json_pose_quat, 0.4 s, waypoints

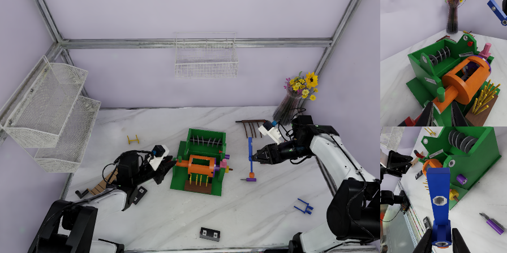R 300 -193 195, 14 79 -60, 49 -58 -65, 22. L 322 118 148, 57 -78 -26, -81 -59 -3, 23. Camera -116 60 878, 64 -2 -77, -2 -100 0
{"right": {"position": [0.300, -0.193, 0.195], "rotation": [0.413, -0.871, -0.201, -0.175], "gripper": 0.022}, "left": {"position": [0.322, 0.118, 0.148], "rotation": [0.266, 0.705, -0.367, 0.546], "gripper": 0.023}}

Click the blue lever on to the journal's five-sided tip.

{"right": {"position": [0.294, -0.175, 0.168], "rotation": [0.427, -0.724, -0.409, -0.356], "gripper": 0.000}, "left": {"rotation": [0.266, 0.704, -0.367, 0.546], "gripper": 0.024}}
